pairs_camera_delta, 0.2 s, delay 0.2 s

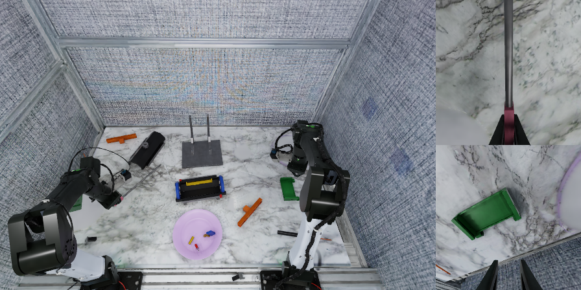R 331 112 925, 16 63 76, 46 -73 50, 26. L -404 224 885, 14 49 86, 80 46 -39, 9. Camera 887, 1 -65 -76

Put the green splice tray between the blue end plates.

R: position x=-7 y=+1 z=+36 rotation rx=-4.0 ry=-22.5 rz=-18.7 grip=-1 | L: rotation rx=+0.0 ry=+0.0 rz=+0.0 grip=-9
